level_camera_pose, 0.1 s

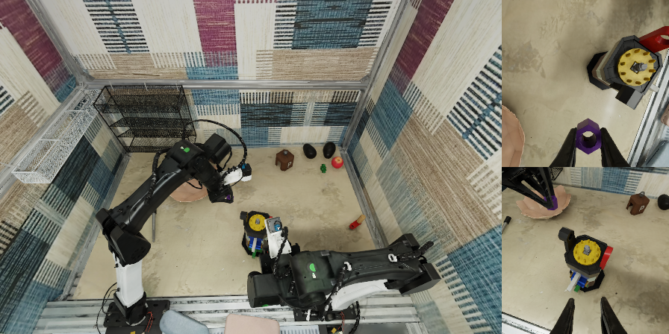R 47 634 254, -24 56 79, 96 2 28, 25. L -80 651 415, 37 93 4, 32 -9 -94, 21. Camera 893, -1 77 64, 100 1 0
R512658313476556579596502528025 L480663354537593504532491406021

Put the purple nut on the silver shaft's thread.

R512658313476556579596502528026 L491661348546589496501495400010
